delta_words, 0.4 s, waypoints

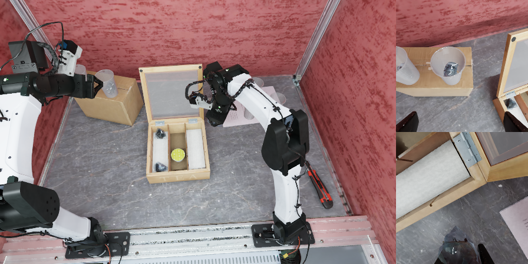R 60 687 503, -14 99 7, 41 -1 91, 27. L -349 498 517, 22 64 74, 97 -3 -26, 85. Camera 821, -1 83 55, 100 1 0

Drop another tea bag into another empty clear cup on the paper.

R right 60 up 33 away 21 tipaway 6 cw 8 tipleft 9 close 27 L right 4 up 12 near 27 tipaway 3 cw 1 tipleft 1 open 9
